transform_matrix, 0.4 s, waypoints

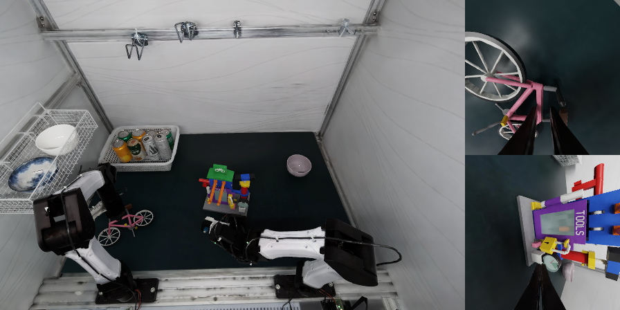R 218 -58 102, 83 14 -54, 56 -21 80, 0. L 260 407 44, -14 11 -98, 82 58 -5, 18. Camera -138 -58 879, 65 -1 -76, -2 -100 -1
right matrix: -0.004 0.557 0.830 0.218 0.967 -0.208 0.145 -0.058 0.253 0.804 -0.538 0.102; gripper: 0.000
left matrix: -0.560 0.816 -0.141 0.260 0.811 0.575 0.111 0.407 0.172 -0.052 -0.984 0.044; gripper: 0.018

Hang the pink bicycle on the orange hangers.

right matrix: -0.291 0.763 0.577 0.199 0.745 -0.198 0.638 -0.047 0.601 0.615 -0.510 0.172
left matrix: -0.551 0.821 -0.150 0.252 0.817 0.568 0.103 0.408 0.170 -0.066 -0.983 0.030
